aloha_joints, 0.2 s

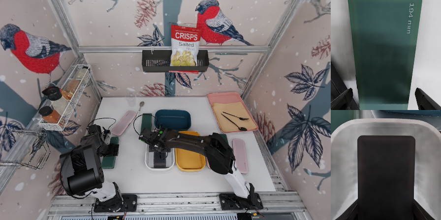R joints 63 129 107 -57 20 61, 272 94 72, 37 1 -93, -2 -100 -1, 68. L joints 22 87 44 -37 4 20, 254 395 34, 18 -1 -98, 2 -100 1, 91. Camera -128 74 882, 64 -1 -77, -2 -100 1
[0.383, 1.524, 0.774, -0.642, 0.073, 0.357, 0.99, 1.091, 2.246, 1.863, -0.994, 0.352, 1.072, 0.75]

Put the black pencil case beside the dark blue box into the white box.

[0.370, 1.565, 0.754, -0.531, 0.070, 0.338, 1.00, 1.089, 2.262, 1.823, -0.940, 0.352, 1.070, 0.92]
